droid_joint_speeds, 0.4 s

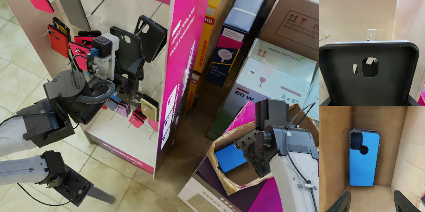R joints 26 104 93 -69 7 51, 347 -162 143, 19 -4 -98, -42 -90 -5, 61. L joints -30 53 46 5 -32 -1, 328 223 354, 100 3 -2, 3 -100 1, 77. Camera 65 -33 809, 37 24 -90, 54 -84 0

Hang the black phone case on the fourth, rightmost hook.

[-0.02, 0.14, 0.05, -0.03, -0.02, 0.08, 0.34, 0.00, 0.00, 0.00, 0.00, 0.00, 0.00, 0.33]
